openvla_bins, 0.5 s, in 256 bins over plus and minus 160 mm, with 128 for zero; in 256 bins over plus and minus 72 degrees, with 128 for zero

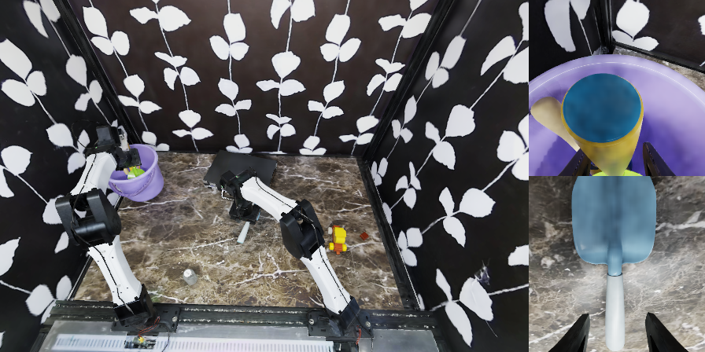R -72 179 916, -1 66 76, 96 21 -17, 52. L -542 -62 960, -20 2 98, 95 -23 20, 47. Camera 875, 2 -64 -77

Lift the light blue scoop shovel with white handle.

128 143 146 128 128 128 136 133 120 98 127 129 128 131
